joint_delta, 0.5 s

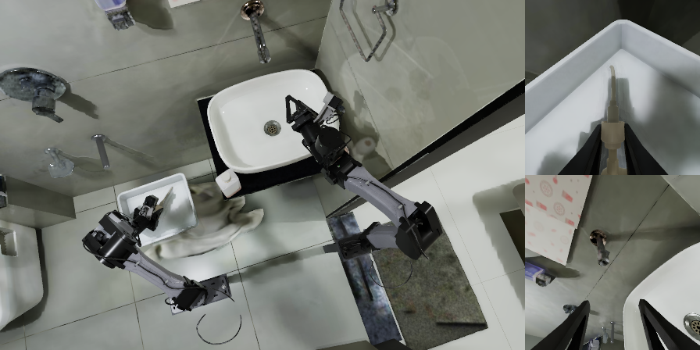R joints 25 83 60 23 16 58, 448 -150 344, 99 16 -2, 6 -52 -85, 65. L joints 35 145 65 1 46 75, 371 430 -137, 51 -51 -69, -70 -71 0, 28. Camera 48 64 1193, 25 -7 -97, -28 -96 0

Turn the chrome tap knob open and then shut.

R500500500500500501500 L499498491501500501529
